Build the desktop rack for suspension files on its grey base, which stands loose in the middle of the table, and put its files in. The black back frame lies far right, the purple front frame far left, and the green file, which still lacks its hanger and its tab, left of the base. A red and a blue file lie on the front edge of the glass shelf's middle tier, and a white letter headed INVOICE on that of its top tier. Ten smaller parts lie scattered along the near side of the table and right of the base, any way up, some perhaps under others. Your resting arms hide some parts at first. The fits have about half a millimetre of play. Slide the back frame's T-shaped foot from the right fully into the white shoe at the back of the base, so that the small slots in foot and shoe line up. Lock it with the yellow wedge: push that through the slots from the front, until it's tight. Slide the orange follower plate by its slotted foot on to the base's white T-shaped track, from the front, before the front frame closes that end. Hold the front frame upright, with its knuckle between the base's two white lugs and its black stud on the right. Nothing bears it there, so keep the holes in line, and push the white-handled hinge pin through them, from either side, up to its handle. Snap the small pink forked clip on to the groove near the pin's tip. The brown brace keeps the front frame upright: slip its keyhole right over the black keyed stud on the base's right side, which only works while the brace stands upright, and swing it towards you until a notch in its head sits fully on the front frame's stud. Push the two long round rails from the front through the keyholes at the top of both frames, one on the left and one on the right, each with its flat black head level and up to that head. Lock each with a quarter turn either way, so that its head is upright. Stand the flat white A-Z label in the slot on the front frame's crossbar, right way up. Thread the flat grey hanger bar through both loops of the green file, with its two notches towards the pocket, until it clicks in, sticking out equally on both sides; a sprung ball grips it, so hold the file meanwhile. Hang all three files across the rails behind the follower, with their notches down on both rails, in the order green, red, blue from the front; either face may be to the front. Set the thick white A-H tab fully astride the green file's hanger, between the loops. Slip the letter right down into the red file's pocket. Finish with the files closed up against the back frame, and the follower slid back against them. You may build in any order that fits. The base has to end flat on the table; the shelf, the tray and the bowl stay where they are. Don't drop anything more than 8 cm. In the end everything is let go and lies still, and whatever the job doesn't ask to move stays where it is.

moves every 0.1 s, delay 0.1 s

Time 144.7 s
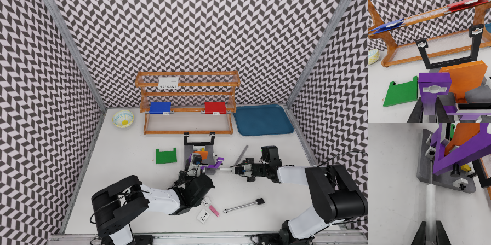C549 R550707357423556531500451587013 L501686358494525597597524499016

L500499502500499495490
L501499501500500494490
L500500501500500493490
L500501501500500493490
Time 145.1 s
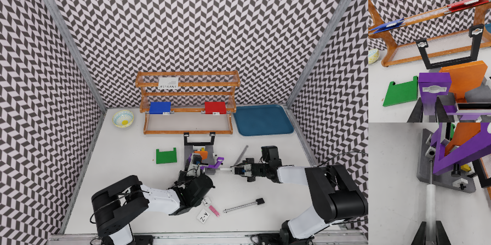C549 R550707357423556531500451587013 L500686358494525597597524500016

L500501501500500492490
L500501501500500492490
L500501501500500492490
L500501501500501492490
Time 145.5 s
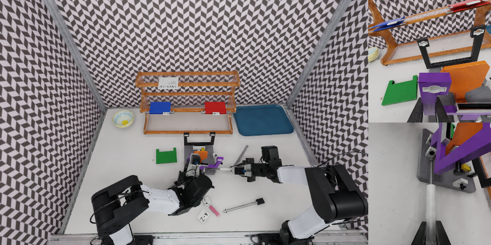C549 R550707357423556531500451587013 L500686358494525597598521500016

L500501501500501492490
L499501501500501492490
L500501501500501492490
L500501501500501492490
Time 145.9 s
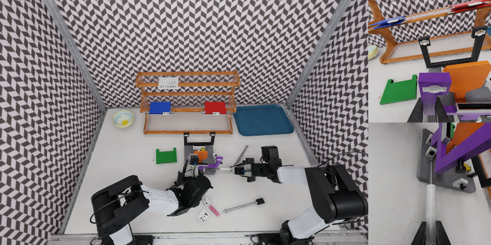C549 R550707357423556531500451587013 L499687358495525597598517501016

L500501501500501492490
L499502501500500492490
L499502501500500492490
L500502501500501492490
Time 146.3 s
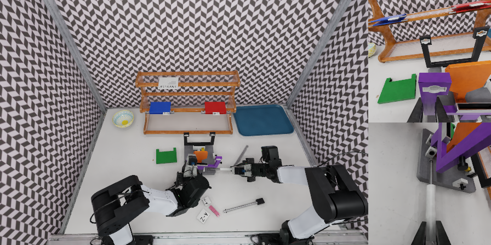C549 R550707357423556531500451587013 L499688358496525597599514501016

L500502501499501492490
L500502501499501492490
L500502501500501493490
L500502500500501493490
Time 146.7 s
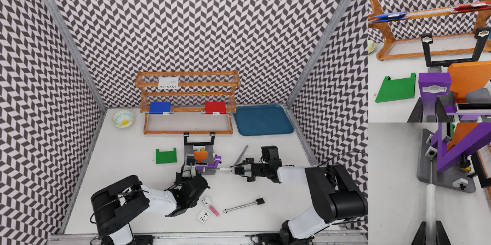C549 R550707357423556531500451587013 L498689358497525597599510501016

L500502500500501492490
L499503500500501493490
L498504500499500495490
L499503500499500496490
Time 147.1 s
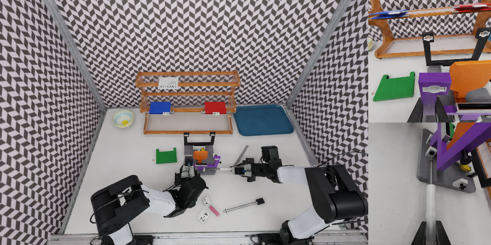C549 R550707357423556531500451587013 L497689358498525597600507500016

L499502501499500497490
L499502501499500497490
L499502501499500497490
hold
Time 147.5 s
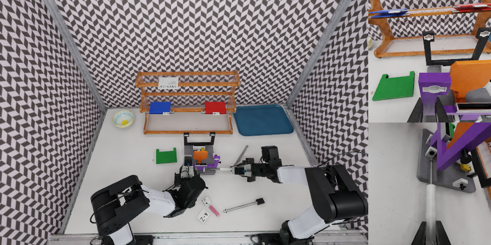C549 R550707357423556531500451587013 L497690358498525597600506500016

hold
hold
hold
hold
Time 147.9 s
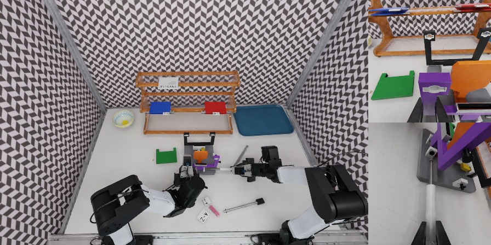C549 R550707357423556531500451587013 L497690358499526597600504500016

hold
hold
L501500500501501498490
L501499501501500496490
L501500501501500496490
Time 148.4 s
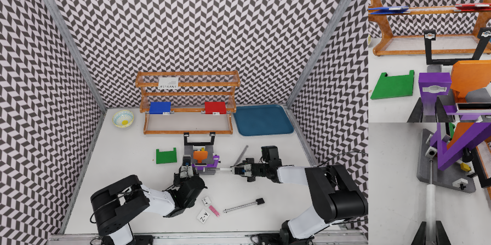C549 R550707357423556531500451587013 L497690358499526596600503500016

L501500501501500496490
L500502500501500497490
L499504500
L499503500
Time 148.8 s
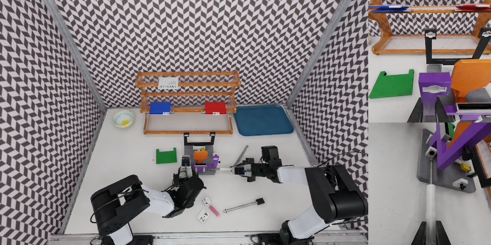C549 R550707357423556531500451587013 L496691358500526596600501500016

L500502500
hold
hold
hold
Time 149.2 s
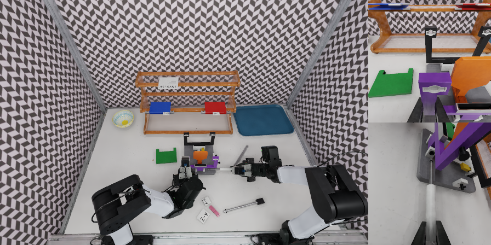C549 R550707357423556531500451587013 L496692358500526596600500500016

R498500500
R495500500
R494500501
R494500502
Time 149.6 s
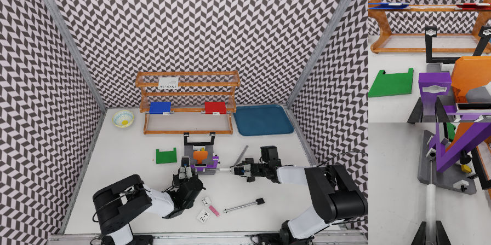C549 R549707357423556530499451587013 L496692358500526597600500500016

R497501503
R499502504
R501502504
R502503503500503499490
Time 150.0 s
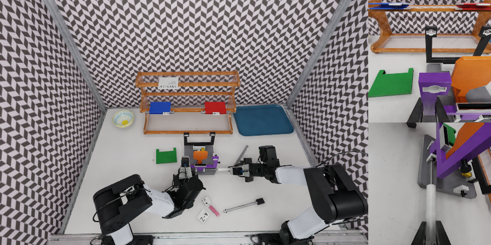C549 R547707357422555530498451587013 L496692358500526597600500500016

R502503503
R502503503
R502504501
R502504499
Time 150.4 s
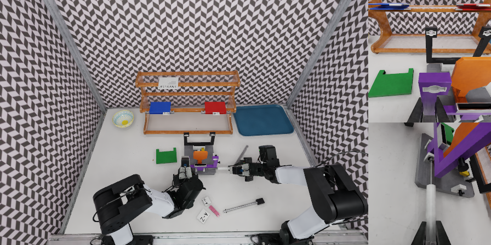C549 R547706358423555531500450587013 L496692358500526597600499500016

R501504498
R501504497
R500504497
R500503498
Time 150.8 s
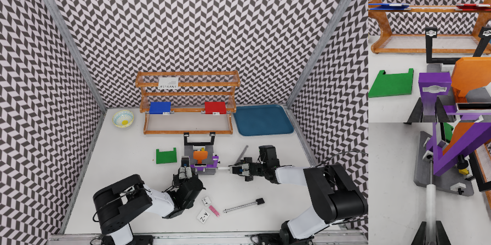C549 R547707358423556532500450587013 L496692358500526597600499500016

R500502499
R500502499
R500502499
R500502499
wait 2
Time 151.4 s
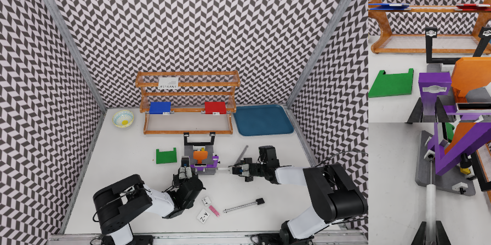C549 R547707357424556532500451587013 L496692358500526597600499500016

hold
hold
R498500500
R496500499
R497500499
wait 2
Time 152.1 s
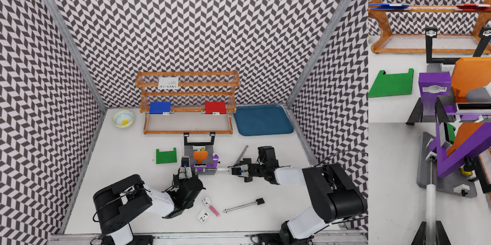C549 R547707357423556531500451587013 L496692358500526597600499500016

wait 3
R499500501
R498499501
R496499501
R496499501
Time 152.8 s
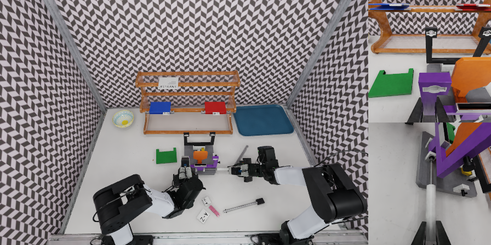C549 R546707357423556532500451587013 L496692358500526597600499500016

R496500501
R496500500
R497501500
hold
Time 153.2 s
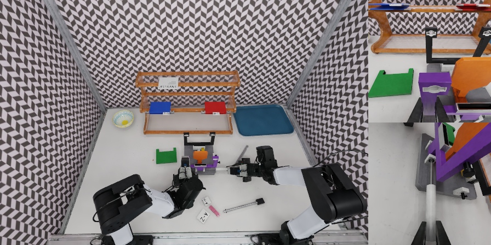C549 R545707357423556532500451587013 L496692358500526597600499500016

hold
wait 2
R498500501
R495498501500500501490
R495498501
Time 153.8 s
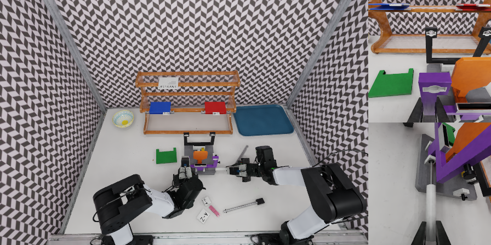C549 R544707357423556532500451587013 L496692358500526597600499500016

R495498501
R495499501
R493499501
R493499501
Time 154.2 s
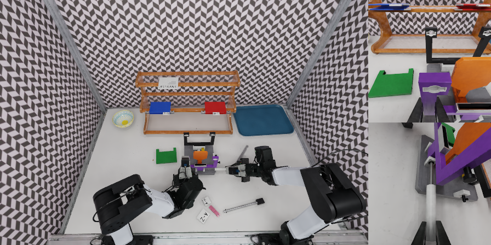C549 R544707357423556532501452588013 L496692358500526597600500500016

R493500501
R494500501
R498500501
hold
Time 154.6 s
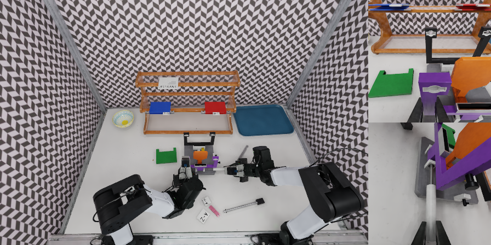C549 R542707357423555532501451587013 L496692358500525597600500500016

hold
R498499500
R496499500 L500500501
R494498500
R494498501
R494499501
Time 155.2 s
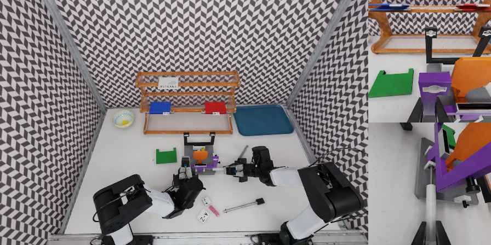C549 R541707357423555532501451587013 L496692358500526597600500500016

R494499501
R492498501
R491498501
R491499501
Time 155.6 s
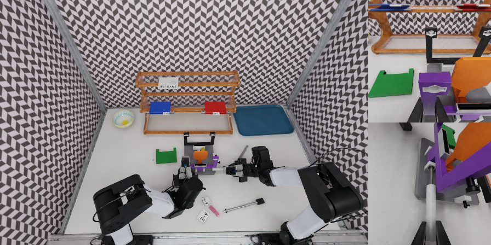C549 R541707357423555532501452588013 L496692358500526597600500500016

R491500501
R491500502
R495500501
R497500501
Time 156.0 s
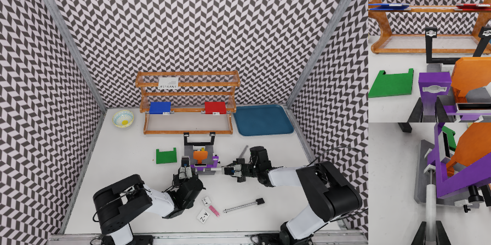C549 R539707357423555532501451587013 L496692358500526597600500500016

R498500501
R498500501
R498500501
R498500501
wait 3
R497499500
R496499500500500501490
R495499500
R494499501
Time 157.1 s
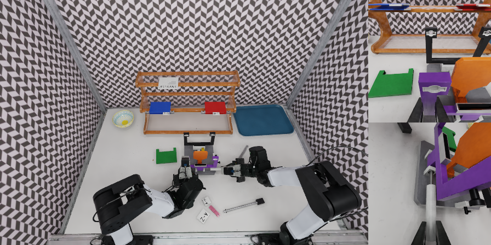C549 R538707357423555532501451587013 L496692358500526597600500500016

R494498501
R493498501
R492498501
R492498501501499500490
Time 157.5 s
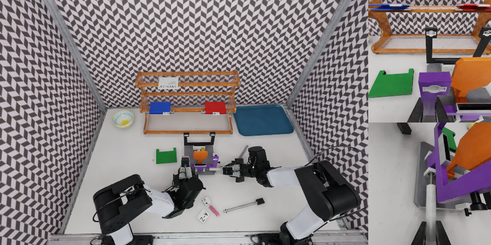C549 R537707357423555532501451587013 L496692358500526597600500500016

R492499501
R494500501500499499490
R495500501
R495500501
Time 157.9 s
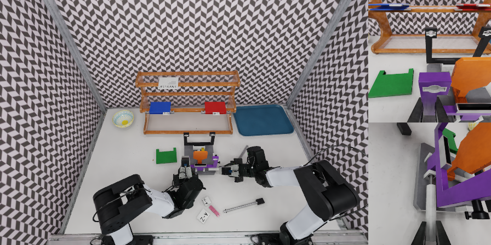C549 R536707357423555532501451587013 L496692358500526597600500500016

R496500501
R496500500
R497500500
hold
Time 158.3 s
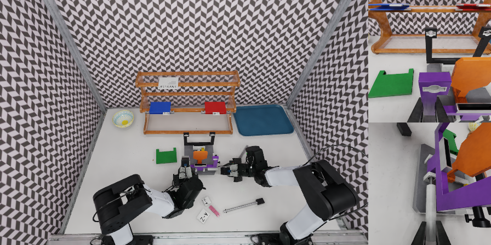C549 R535707357423555532500450587013 L496692358500526597600500500016

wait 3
R498499500 L501499501
R495498500500500501490 L500499501
R495498500
R495498501
